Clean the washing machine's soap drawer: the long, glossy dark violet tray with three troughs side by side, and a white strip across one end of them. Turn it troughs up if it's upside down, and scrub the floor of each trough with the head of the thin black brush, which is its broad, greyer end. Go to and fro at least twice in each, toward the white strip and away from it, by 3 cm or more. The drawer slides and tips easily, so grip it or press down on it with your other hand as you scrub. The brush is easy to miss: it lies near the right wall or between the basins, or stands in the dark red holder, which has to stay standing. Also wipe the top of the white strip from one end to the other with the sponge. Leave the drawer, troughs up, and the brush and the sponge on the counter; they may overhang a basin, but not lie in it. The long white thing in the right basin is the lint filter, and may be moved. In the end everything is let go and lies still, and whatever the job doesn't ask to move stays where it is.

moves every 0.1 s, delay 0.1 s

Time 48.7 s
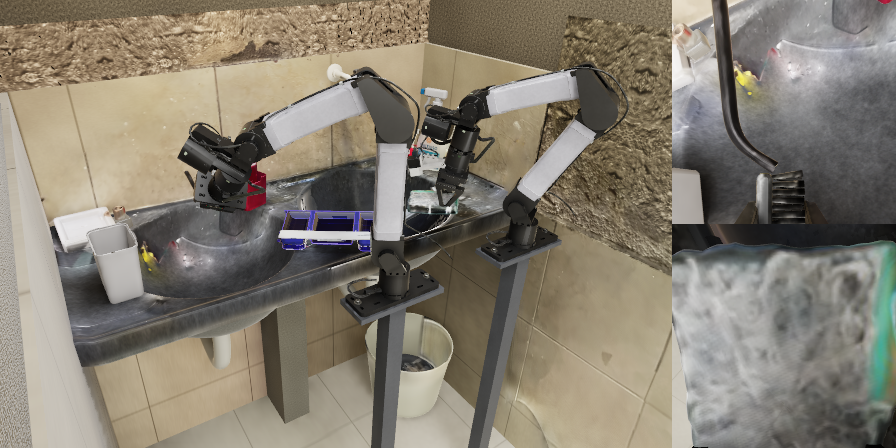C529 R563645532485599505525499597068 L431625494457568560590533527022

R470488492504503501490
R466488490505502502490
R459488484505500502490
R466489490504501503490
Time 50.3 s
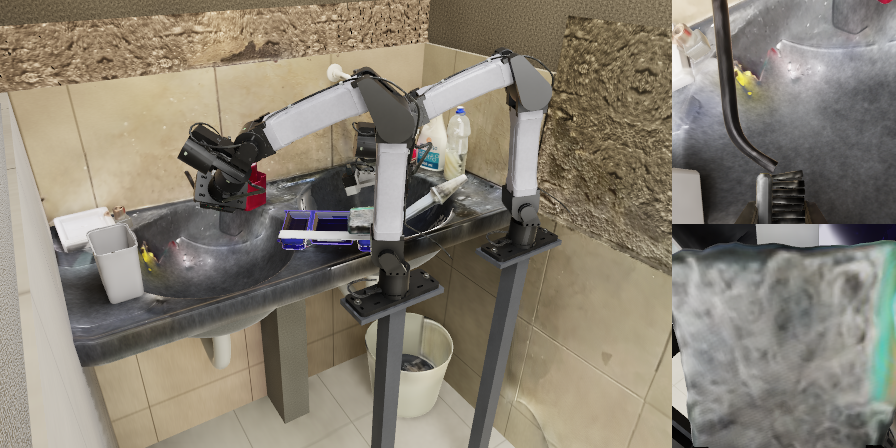C529 R523643508488599504512498599067 L431625494457568560590533527022

R456499498504499500490
R457501503504500500490
R470500505504500499490
R471501507504500499490
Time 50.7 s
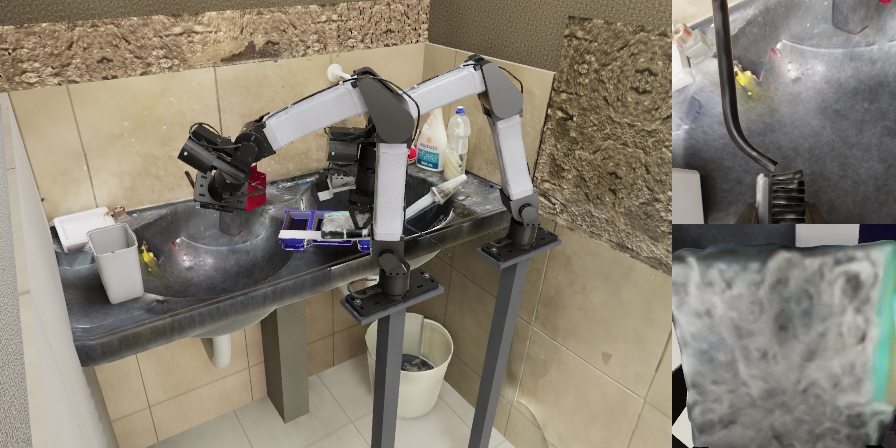C529 R509645506487599504511498599067 L431625494457568560590533527022

R469502509504500498490
R459503510504500499490
R468504512504500499490
R471505514504499498490
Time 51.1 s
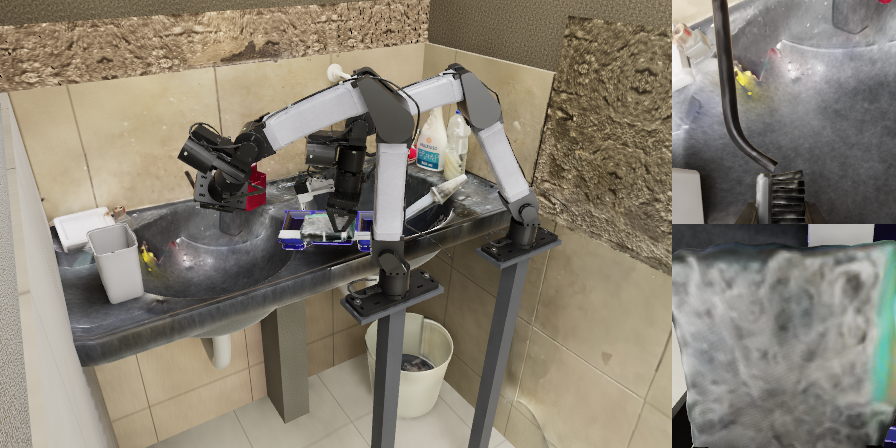C529 R497646506486599504512498599067 L431625494457568560590533527022

R473504513504499497490
R469504512503499498490
R475506512503499498490
R484507511503499497490
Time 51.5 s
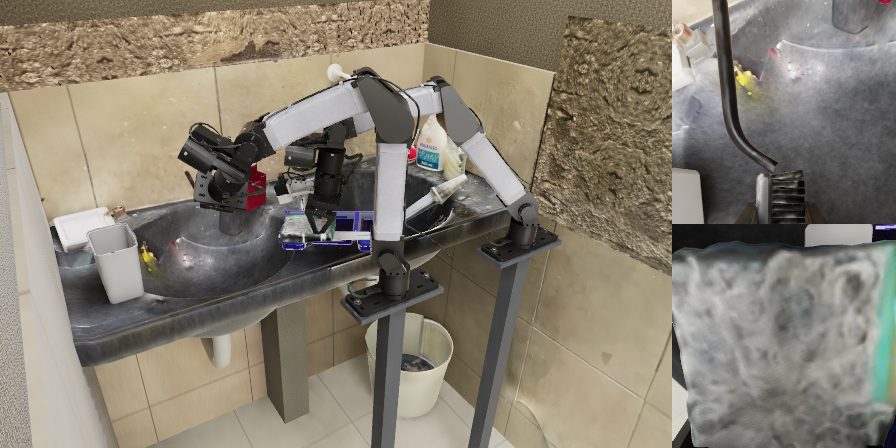C529 R487648508485599504512498599067 L431625494457568560590533527022

R488505510503498497490
R489504508503498497490
R491504508503498497490
R493504508503499497490
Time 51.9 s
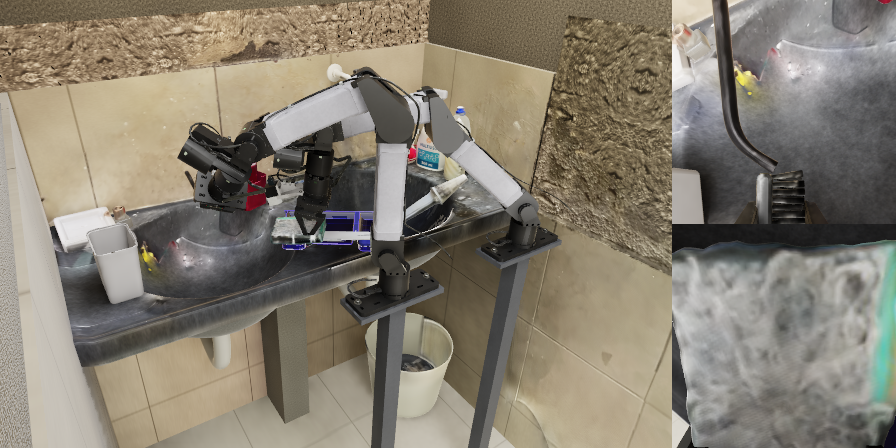C529 R482649508485599504512497599067 L431625494457568560590533527022

R495505509503499497490
R495505509503499497490
R494505509503499497490
R496504508503499497490
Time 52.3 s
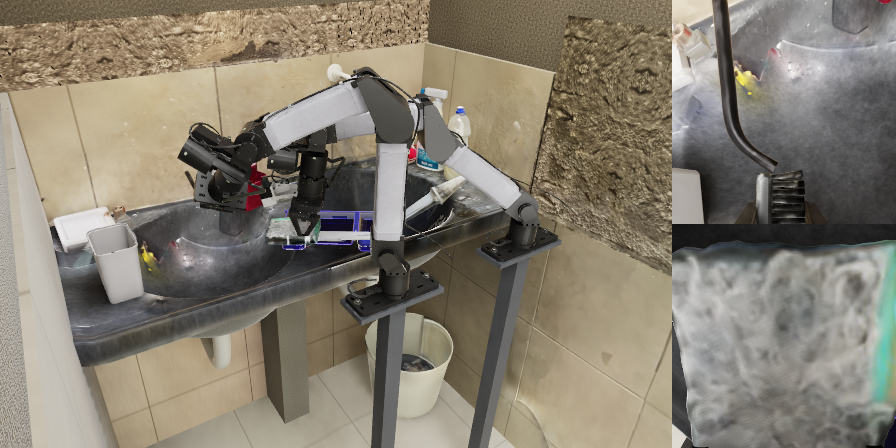C529 R479650509486599504512497599067 L431625494457568560590533527022

R500504508503499497490
R504503508503499497490
R504502508503499497490
R503502508503499498490
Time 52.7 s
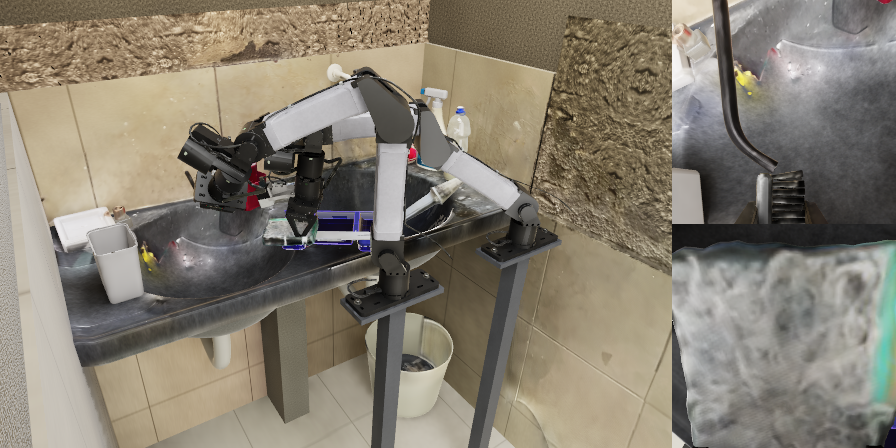C529 R478650509486599505512497599067 L431625494457568560590533527022

R502502508503499498490
R501502507503499499490
R500502505
R500502503
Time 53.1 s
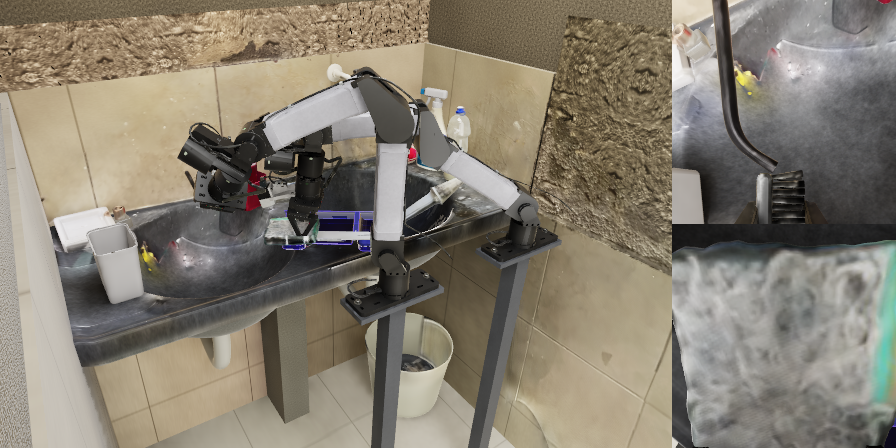C529 R479650510487599506511495599067 L431625494457568560590533527022

R500502501
hold
hold
hold
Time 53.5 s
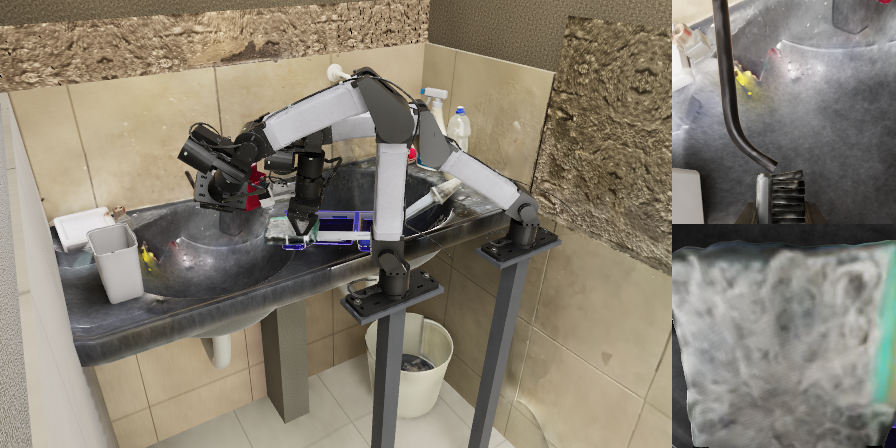C529 R479650511488599507511494599067 L431625494457568560590533527022

hold
R500504499
R500507500
R500508500
R500508500
R496507500
R500500500500500500490
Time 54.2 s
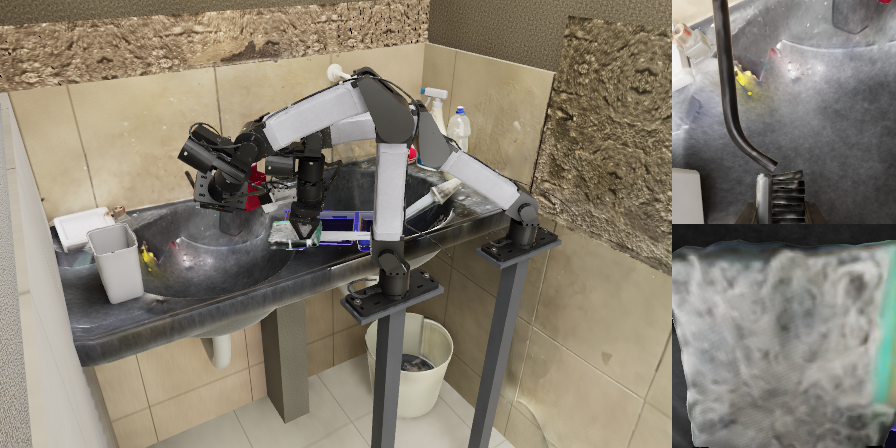C529 R480654511490599508510493599067 L431625494457568560590533527022

R500500500
hold
hold
hold
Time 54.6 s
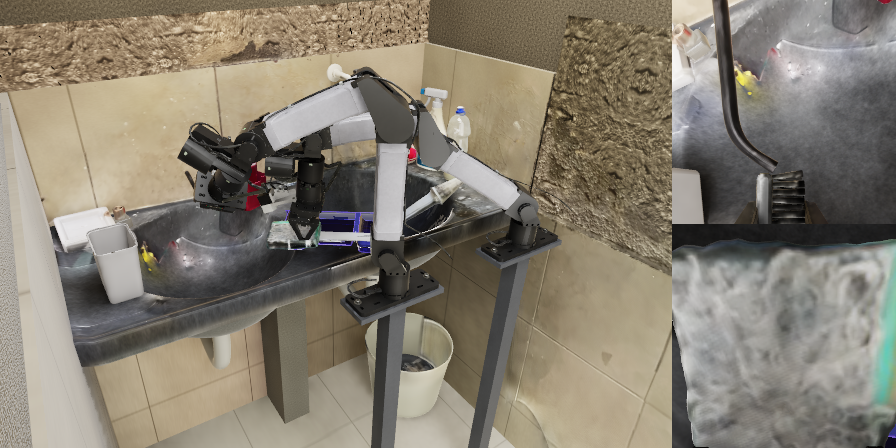C529 R480653511490599508510493599067 L431625494457568560590533527022

hold
R510502496499501501490
R521503494499501502490
R531502491499502503490
R540500489
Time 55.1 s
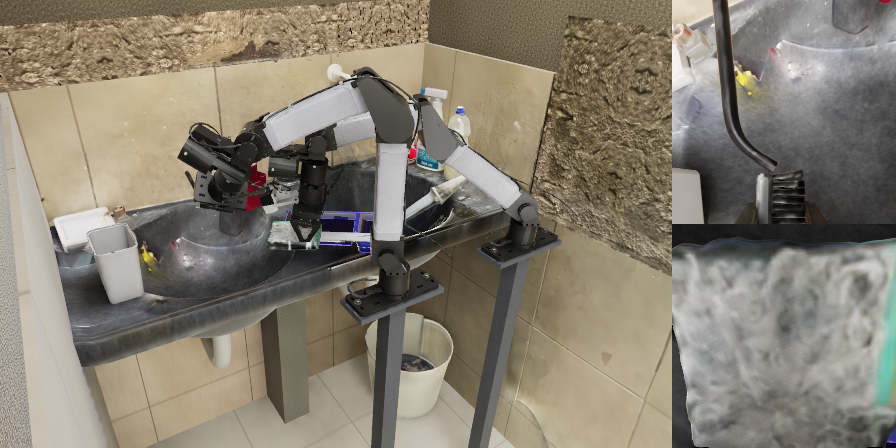C529 R482654511484598508511494599067 L431625494457568560590533527022

R548500489499502498490
R552502487499502497490
R557501486499502497490
R560501486499502496490
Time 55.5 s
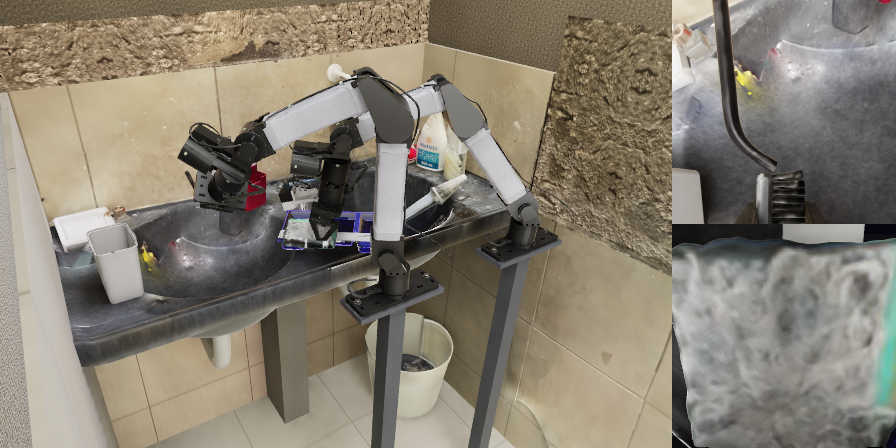C529 R494653510482598508512495599067 L431625494457568560590533527022

R560501487499502496490
R560501487499502496490
R560501488499502496490
R561500488499502496490
